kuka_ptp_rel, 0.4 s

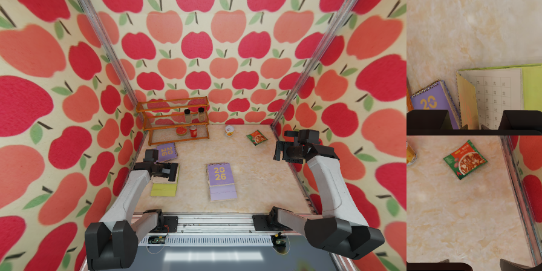R joints -16 71 73 -58 -3 -5, 267 -372 200, 55 -9 -83, -17 -98 0, 74. L joints 3 66 46 -46 16 100, 269 310 97, 39 -26 -89, -89 14 -43, 18. Camera -58 62 799, 65 0 -76, -1 -100 -1

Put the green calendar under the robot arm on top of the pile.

R: GRIP(73.9)
L: PTP_REL {A1 3.92, A2 1.77, A3 -0.63, A4 3.15, A5 7.80, A6 3.82}
L: GRIP(0.0)
